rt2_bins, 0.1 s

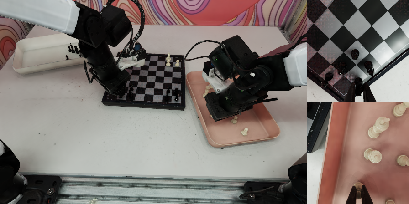R 219 -167 34, 36 14 -92, 37 -93 0, 8. L 273 103 50, 16 -17 -97, -72 -69 0, 11. Camera -141 -8 483, 66 2 -75, 3 -100 0

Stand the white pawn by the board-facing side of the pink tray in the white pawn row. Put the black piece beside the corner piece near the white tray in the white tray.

0 132 132 142 129 127 128 245 133 133 136 127 126 133 237
